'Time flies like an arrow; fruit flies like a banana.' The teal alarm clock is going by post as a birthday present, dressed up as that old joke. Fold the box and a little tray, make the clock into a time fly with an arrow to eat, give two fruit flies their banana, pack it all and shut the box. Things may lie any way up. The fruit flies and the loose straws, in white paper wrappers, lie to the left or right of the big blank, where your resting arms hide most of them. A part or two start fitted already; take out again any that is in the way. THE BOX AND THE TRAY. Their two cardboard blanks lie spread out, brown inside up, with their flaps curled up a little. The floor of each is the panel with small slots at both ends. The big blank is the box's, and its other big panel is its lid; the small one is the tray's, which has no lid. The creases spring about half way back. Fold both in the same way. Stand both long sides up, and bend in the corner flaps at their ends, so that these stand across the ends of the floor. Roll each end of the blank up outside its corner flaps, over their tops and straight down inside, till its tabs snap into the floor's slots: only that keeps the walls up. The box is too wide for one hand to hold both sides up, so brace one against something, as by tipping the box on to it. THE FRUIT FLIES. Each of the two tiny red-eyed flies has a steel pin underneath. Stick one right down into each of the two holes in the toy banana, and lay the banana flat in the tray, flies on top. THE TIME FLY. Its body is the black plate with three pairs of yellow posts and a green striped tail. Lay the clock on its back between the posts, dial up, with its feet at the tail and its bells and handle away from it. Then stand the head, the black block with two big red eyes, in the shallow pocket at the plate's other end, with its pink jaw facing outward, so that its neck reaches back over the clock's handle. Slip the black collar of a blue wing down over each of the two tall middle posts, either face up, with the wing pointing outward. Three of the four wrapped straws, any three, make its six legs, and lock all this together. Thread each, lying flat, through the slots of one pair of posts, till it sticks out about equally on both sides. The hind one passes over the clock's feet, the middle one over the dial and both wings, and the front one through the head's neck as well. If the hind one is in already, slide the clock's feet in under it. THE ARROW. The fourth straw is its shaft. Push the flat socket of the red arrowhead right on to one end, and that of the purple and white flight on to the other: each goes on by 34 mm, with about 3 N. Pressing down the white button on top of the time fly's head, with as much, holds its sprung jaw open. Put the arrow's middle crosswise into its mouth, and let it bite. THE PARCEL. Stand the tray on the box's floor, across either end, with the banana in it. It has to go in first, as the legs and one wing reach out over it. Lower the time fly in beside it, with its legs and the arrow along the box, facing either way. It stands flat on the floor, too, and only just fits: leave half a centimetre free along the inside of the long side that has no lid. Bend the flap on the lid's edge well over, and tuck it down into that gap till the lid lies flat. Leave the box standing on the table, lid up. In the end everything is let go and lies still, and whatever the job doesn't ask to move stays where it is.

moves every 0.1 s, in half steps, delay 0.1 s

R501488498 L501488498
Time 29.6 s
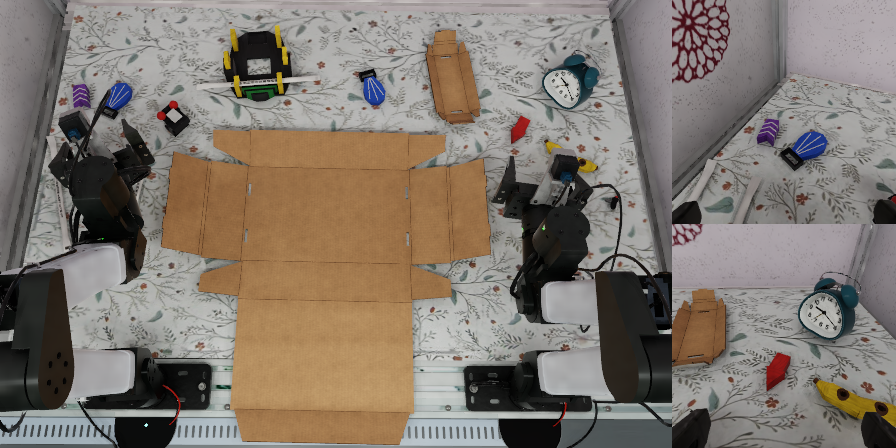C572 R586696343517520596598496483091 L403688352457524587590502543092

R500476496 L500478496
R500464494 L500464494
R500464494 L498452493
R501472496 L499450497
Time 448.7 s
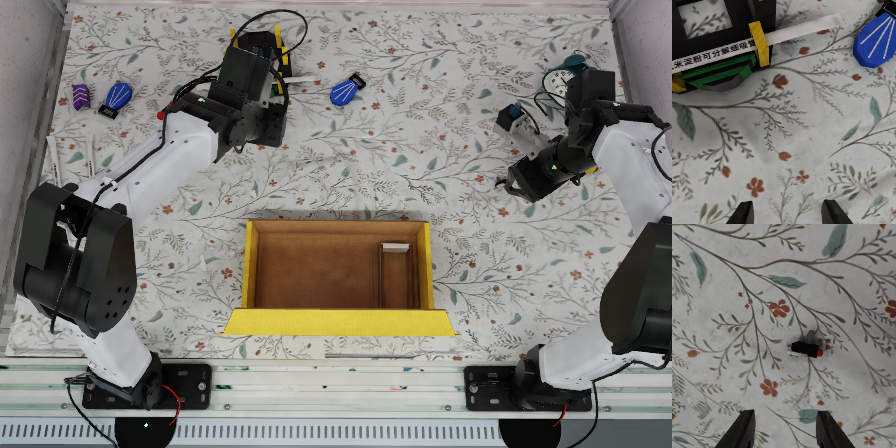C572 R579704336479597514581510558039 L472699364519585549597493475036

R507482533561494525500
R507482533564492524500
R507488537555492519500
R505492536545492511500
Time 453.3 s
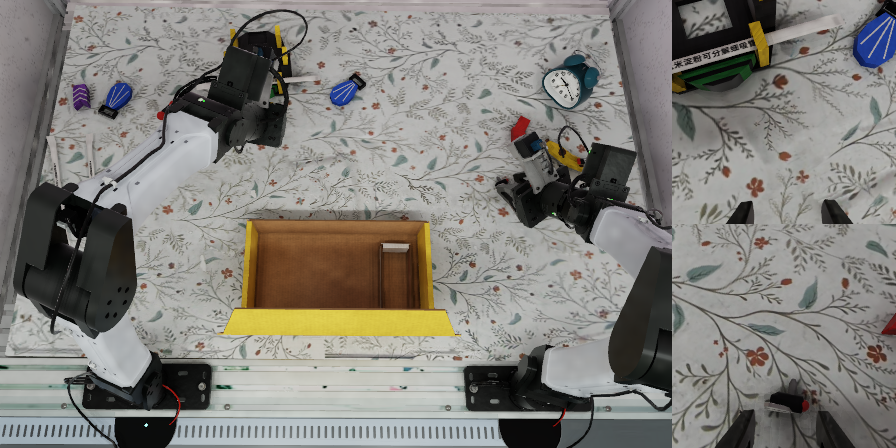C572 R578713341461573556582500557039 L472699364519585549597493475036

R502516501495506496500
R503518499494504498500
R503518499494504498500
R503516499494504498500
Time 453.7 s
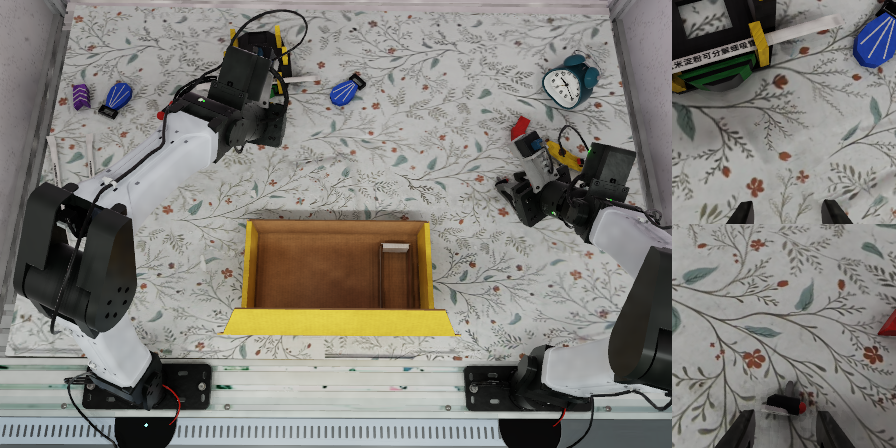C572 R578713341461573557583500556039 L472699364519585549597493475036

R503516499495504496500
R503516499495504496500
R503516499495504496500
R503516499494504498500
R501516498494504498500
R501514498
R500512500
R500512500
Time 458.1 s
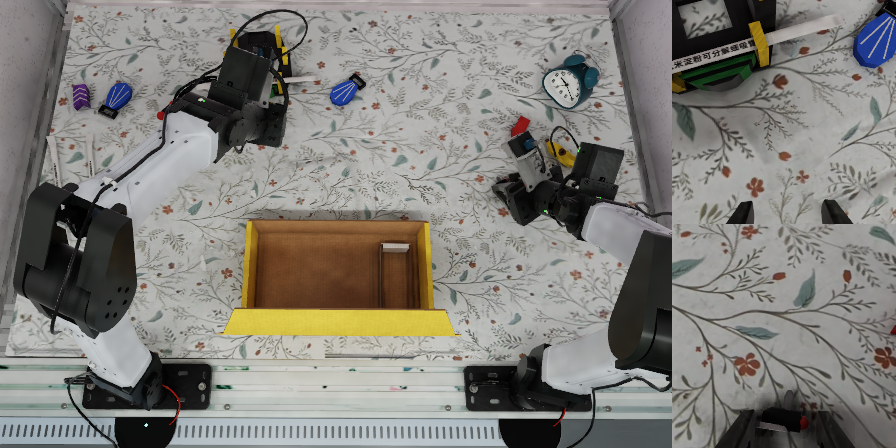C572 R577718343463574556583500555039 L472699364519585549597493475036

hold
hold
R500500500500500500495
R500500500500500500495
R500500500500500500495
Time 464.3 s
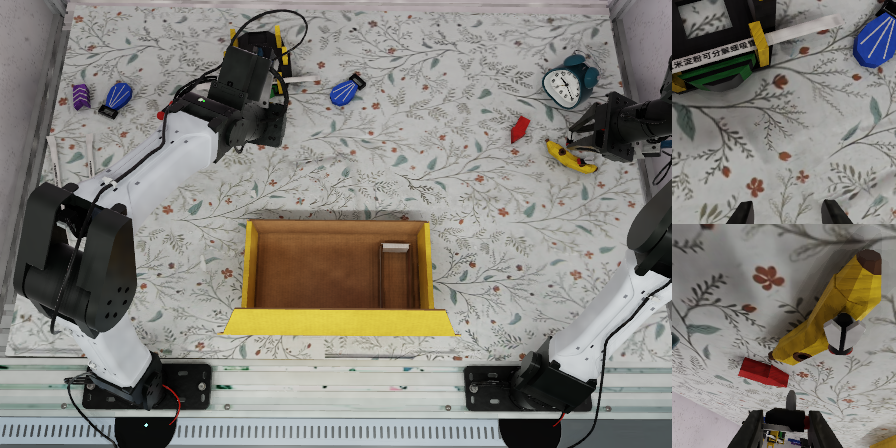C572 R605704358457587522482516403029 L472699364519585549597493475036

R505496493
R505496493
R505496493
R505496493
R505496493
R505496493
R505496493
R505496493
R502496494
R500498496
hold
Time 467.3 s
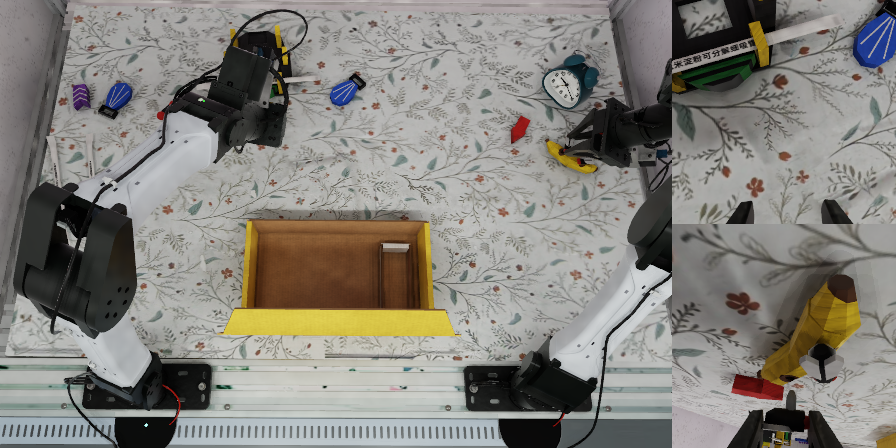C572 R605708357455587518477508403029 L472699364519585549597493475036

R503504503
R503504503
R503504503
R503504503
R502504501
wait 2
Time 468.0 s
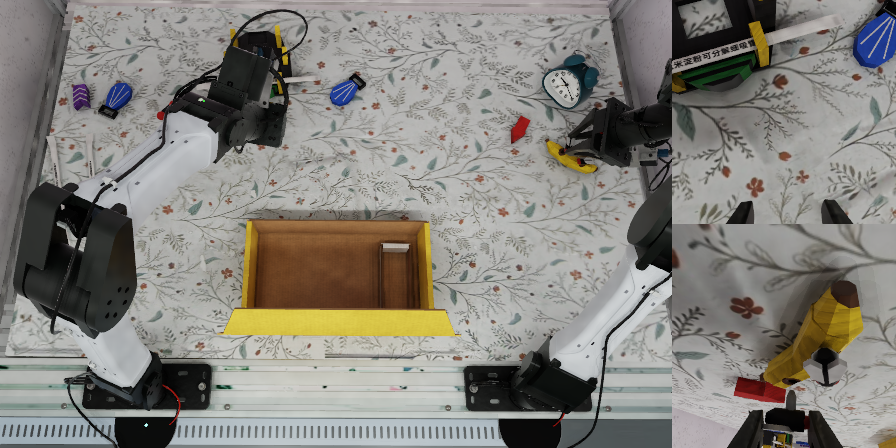C572 R606708357456588519477509403029 L472699364519585549597493475036

hold
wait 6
R499506497
R499510497
R498514499
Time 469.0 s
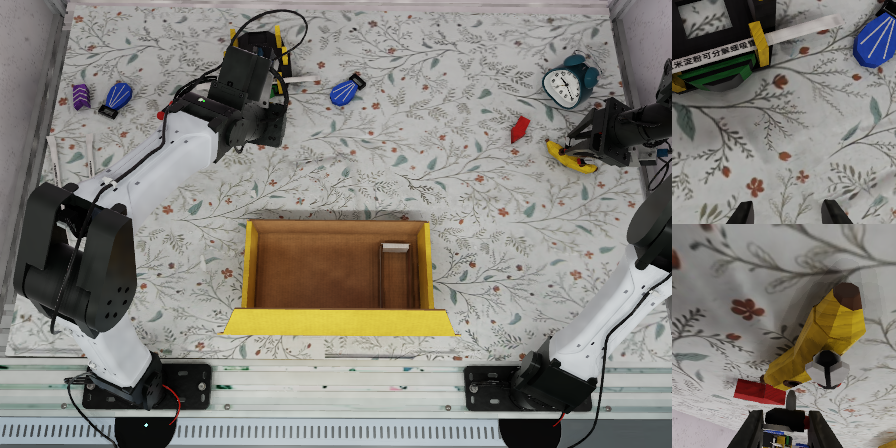C572 R606708357456588518477509403029 L472699364519585549597493475036

R500516500
R499518502
R500520500
R500516500
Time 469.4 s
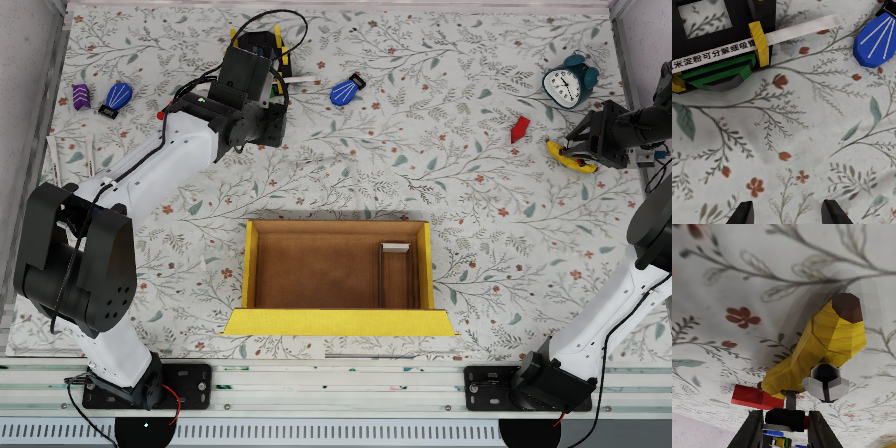C572 R605710357456588519477509403029 L472699364519585549597493475036

R500512500
R500508500
R500506500
R500506500
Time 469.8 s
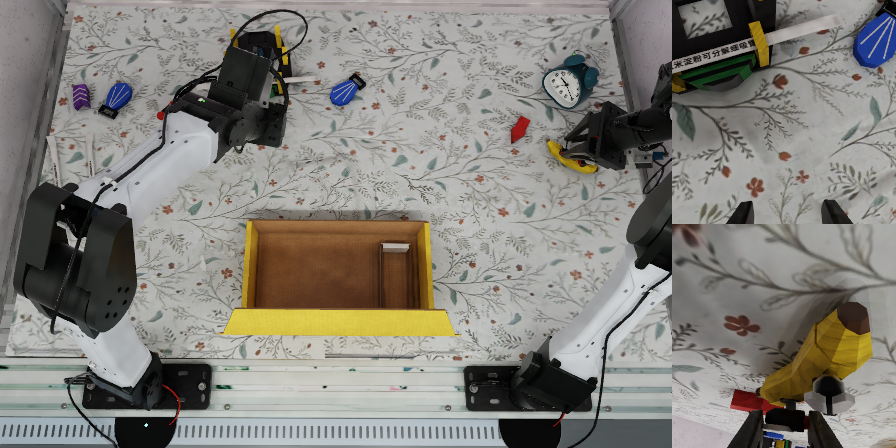C572 R606711357457588519477509403029 L472699364519585549597493475036

R501504498
R501504498
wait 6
R500500500500500500504
hold
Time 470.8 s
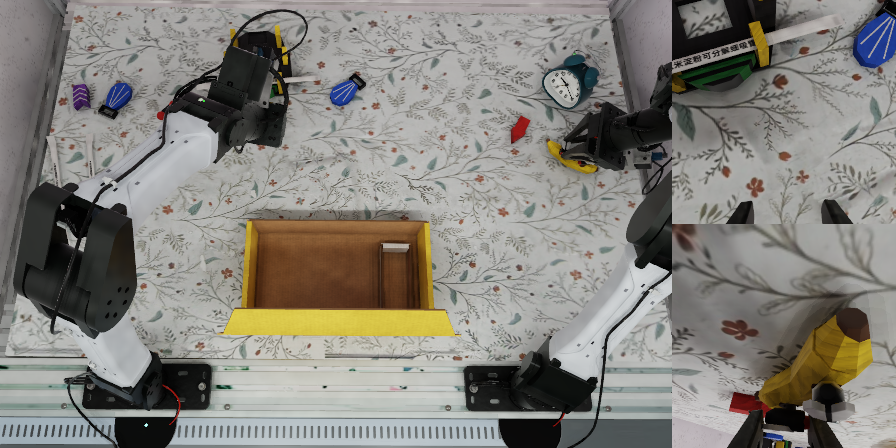C572 R605712357456588518477509403029 L472699364519585549597493475036

R500498500500500500514
R500498500500500500509
hold
hold
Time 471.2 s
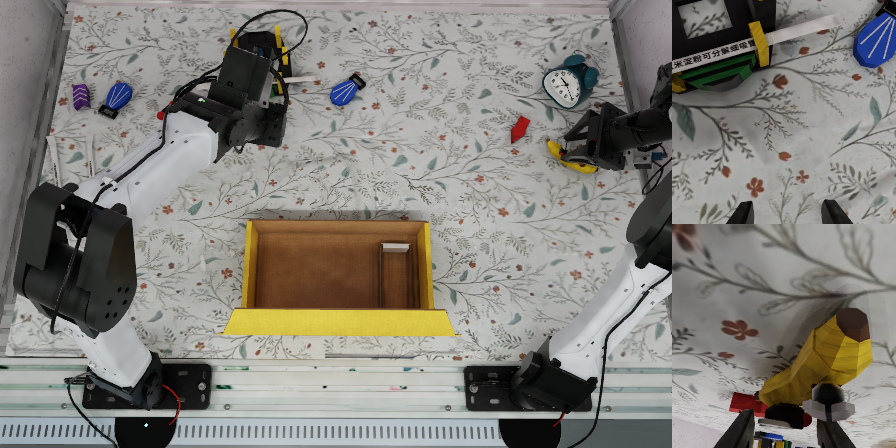C572 R605712357456588518477509403040 L472699364519585549597493475036

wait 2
R500490500
R500484500
R500474500
R502464501
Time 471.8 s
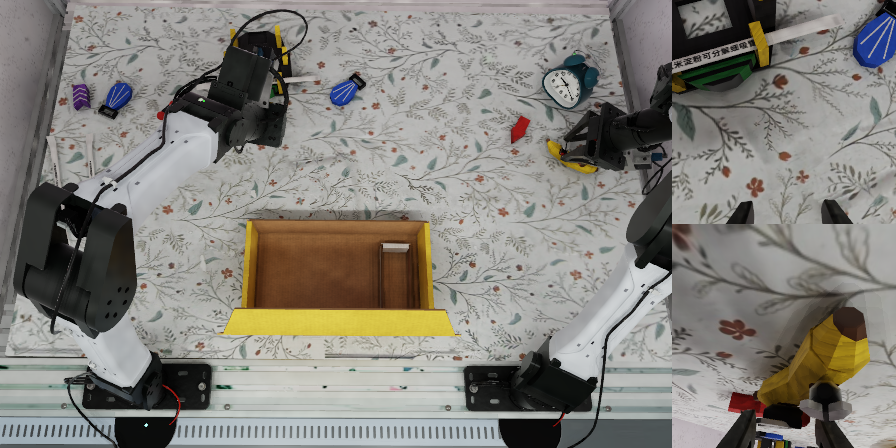C572 R605712357456588518477508403038 L472699364519585549597493475036

R508446501
R513434499
R510444497
R506458496
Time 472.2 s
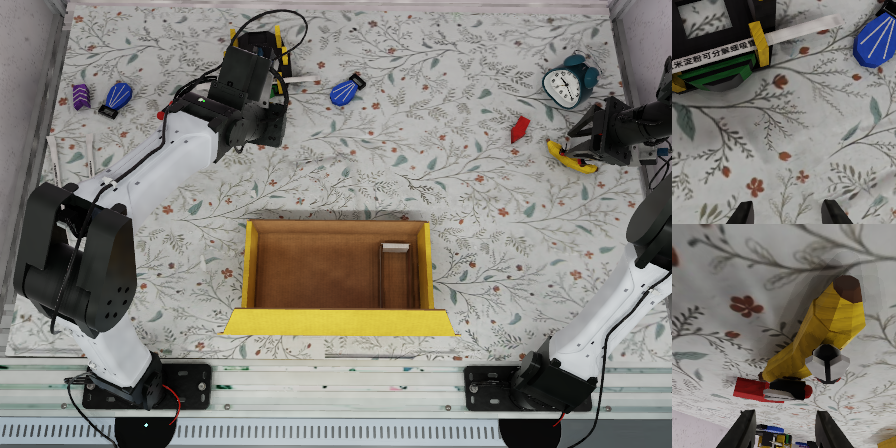C572 R606707357456588517477508403038 L472699364519585549597493475036

R505472493
R506474496
R508474501506500496500
R510474502506500496500
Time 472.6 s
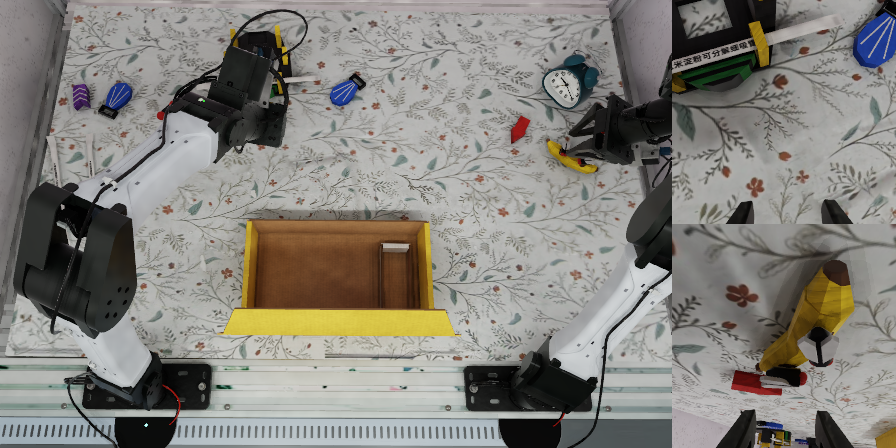C572 R605706357455588516477506403038 L472699364519585549597493475036

R510474502506500496500
R508472501508500497500
R507472503508500497500
R507472503508500497500
R507474503508500497500
R508474501508500497500
R507472503508500497500
R511448500502508490500
R512424496494514481500
R513420494489524472500
R512424492486528465500
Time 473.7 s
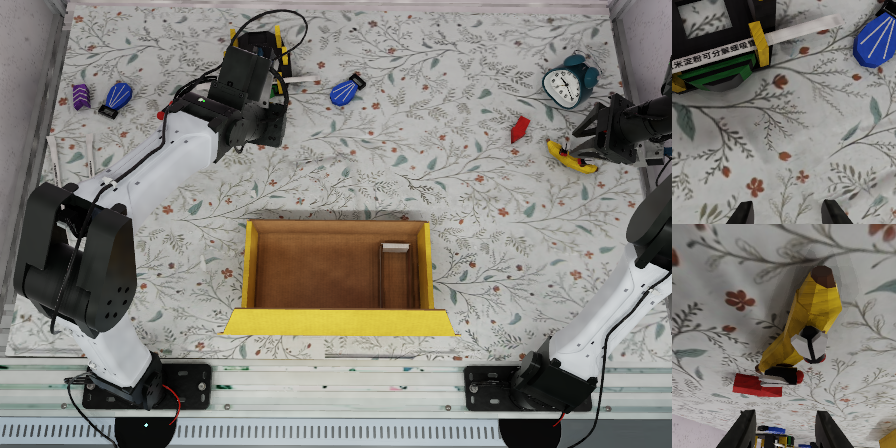C572 R607704356459590514474503404038 L472699364519585549597493475036

R508442486482532463500
R510458485480534462500
R518472486481536461500
R523474485481538459500
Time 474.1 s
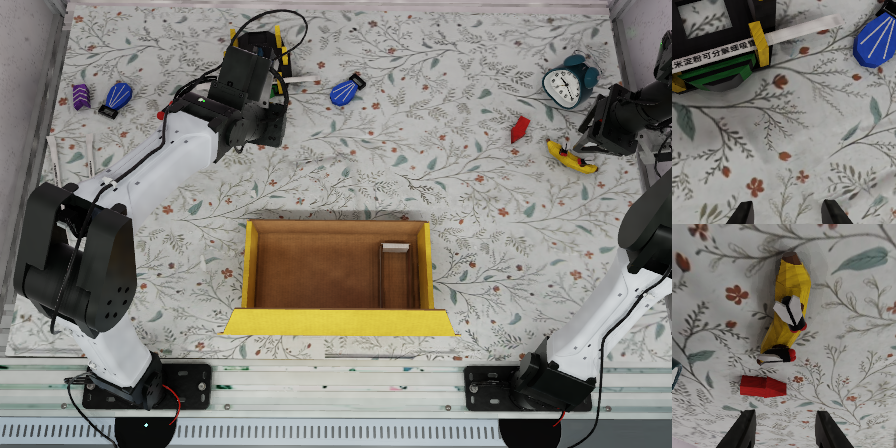C572 R606700355475596508462498408038 L472699364519585549597493475036

R521478489487532465500
R520482493492524471500
R519484496495518479500
R516488497498516482500
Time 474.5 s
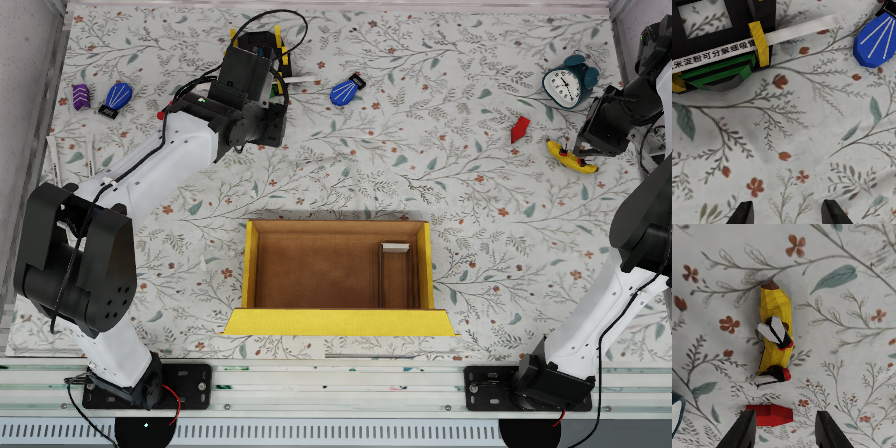C572 R607701354489599501450495414038 L472699364519585549597493475036

R513494499497512484500
R511498500497510484500
R509502499499508487500
R507500498500506489500
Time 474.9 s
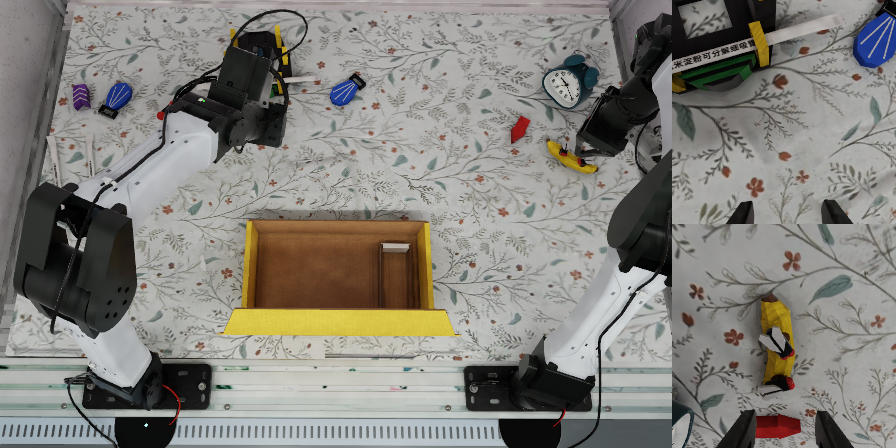C572 R608702354495600499445497416038 L472699364519585549597493475036

R507498498500504494500
R506494500500504494500
R506492500502502494500
R506492500
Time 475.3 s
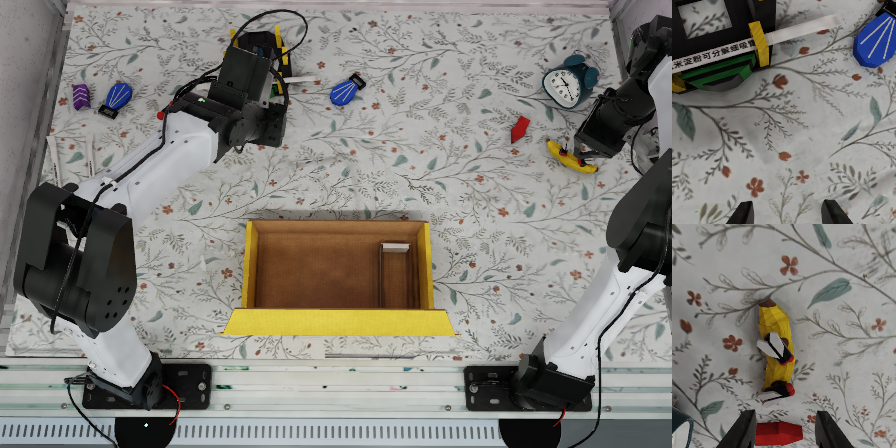C572 R609703353496600499443497418038 L472699364519585549597493475036

R506492500
R504492500
R504492500
R504492500
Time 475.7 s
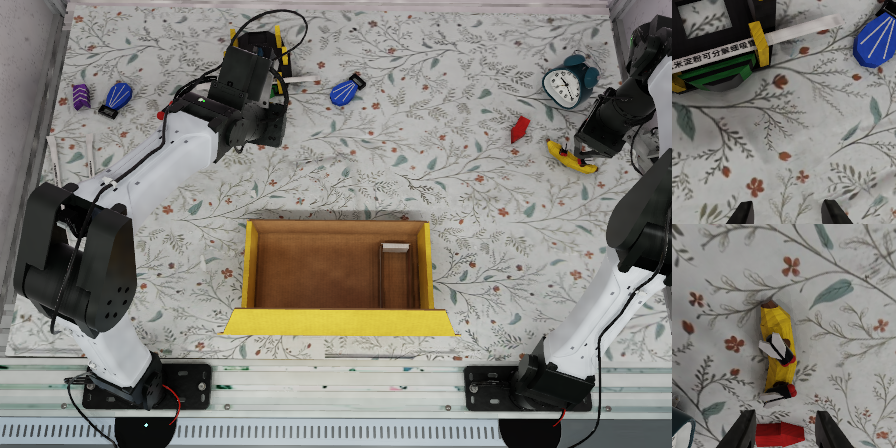C572 R609703354497600499443497418038 L472699364519585549597493475036

R504490500
R502490501
R502490501
R502490501
R502490501
R502490501
R502490501
R502490501
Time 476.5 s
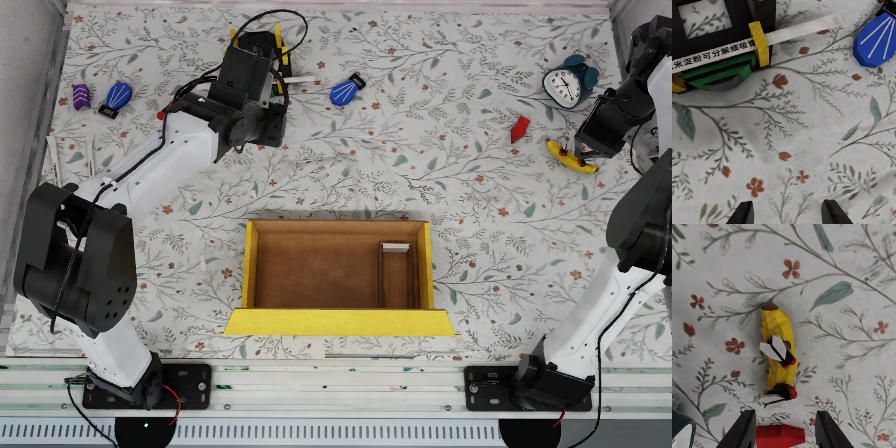C572 R609703353498600499443498418038 L472699364519585549597493475036

R502490501
R502492501
R501508503
R501526503
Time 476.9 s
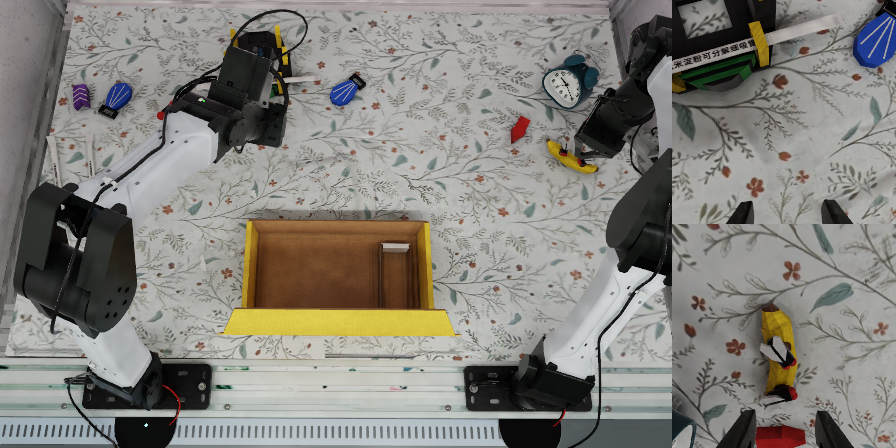C572 R609703353498600498443498418038 L472699364519585549597493475036

R501542503
R500546504
R503534510
R502530511
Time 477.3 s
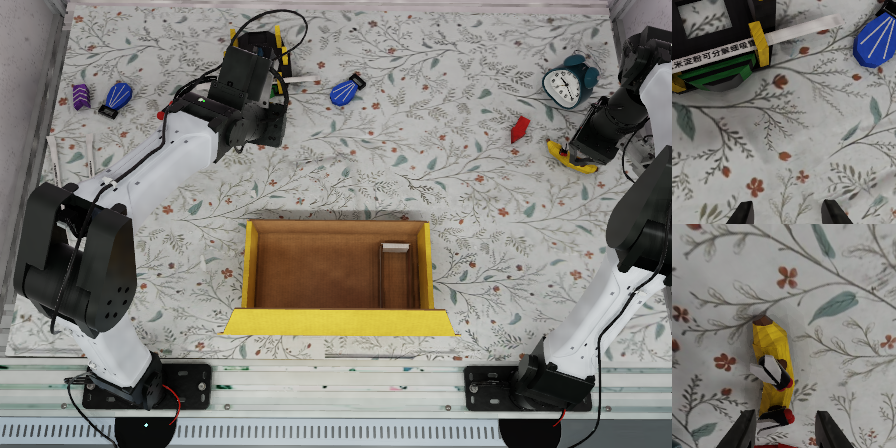C572 R609708353498600498443497418038 L472699364519585549597493475036

R503530510
R500534504
R499534502
R499532502
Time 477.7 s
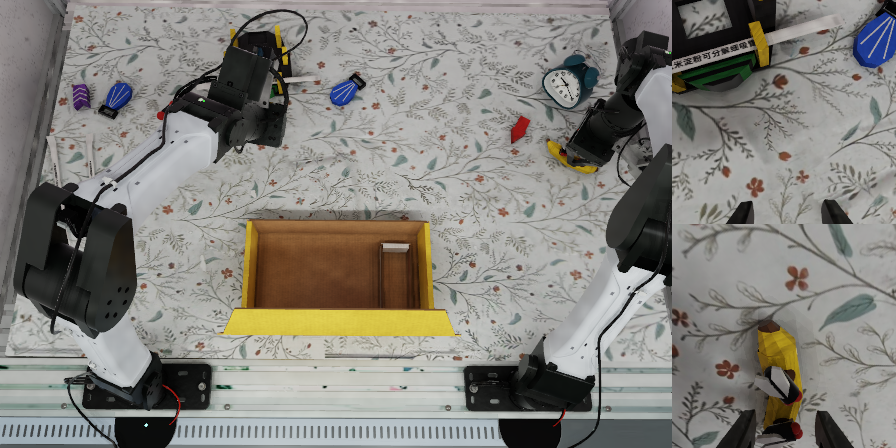C572 R609711354499600500443500418038 L472699364519585549597493475036

R499532502
R499534502
R500536500
R498534499
